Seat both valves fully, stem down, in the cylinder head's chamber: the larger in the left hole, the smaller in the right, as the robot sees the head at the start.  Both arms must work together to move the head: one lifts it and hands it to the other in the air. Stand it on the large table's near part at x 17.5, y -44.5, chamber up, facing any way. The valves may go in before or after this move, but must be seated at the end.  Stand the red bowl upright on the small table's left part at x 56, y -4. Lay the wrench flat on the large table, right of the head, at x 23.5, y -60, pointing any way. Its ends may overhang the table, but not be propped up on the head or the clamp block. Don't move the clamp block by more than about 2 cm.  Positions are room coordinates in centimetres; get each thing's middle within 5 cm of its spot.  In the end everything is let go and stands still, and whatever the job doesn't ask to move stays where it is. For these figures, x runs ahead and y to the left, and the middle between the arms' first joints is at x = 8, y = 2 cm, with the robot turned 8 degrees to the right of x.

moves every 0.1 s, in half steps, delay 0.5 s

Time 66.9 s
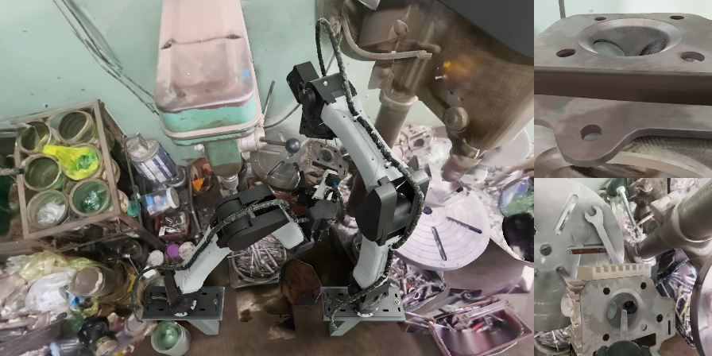C556 R539654391526586544595486473019 L534693384505505600593536494088

R502504497
R501504498
hold
hold
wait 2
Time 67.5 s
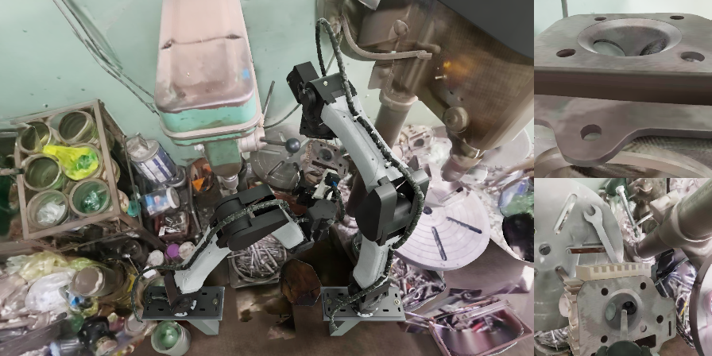C556 R539654390526586543595485473019 L534692384504504600594535494088

hold
hold
hold
hold
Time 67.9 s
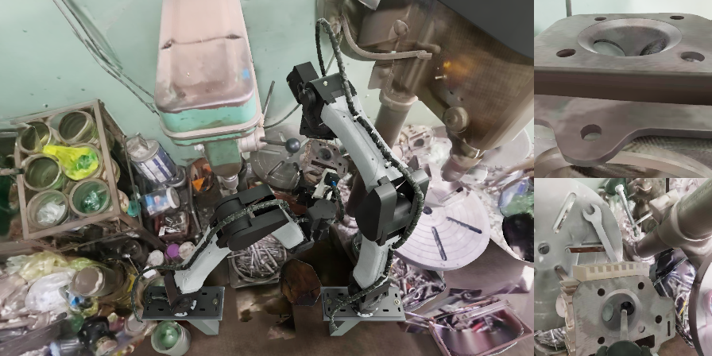C556 R539654390526587543595485473019 L534692384504504600594534495088

R502506497 L500502500
R504510495
R504510495499500502490 L500500500
R501504498
R500498500505500506490
R502498501507500508490
R502494501508500509490
R500492503509500507490
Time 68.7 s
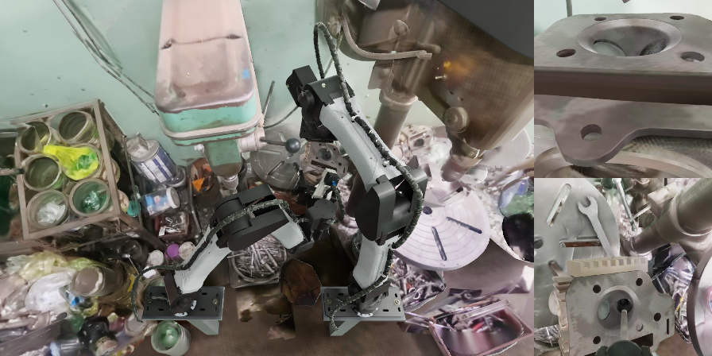C556 R539658389528588539595482473019 L534692384504504600594534495088

R498488503511498509490
R498488503511498509490
R498490503509498507490
R499488504509498507490
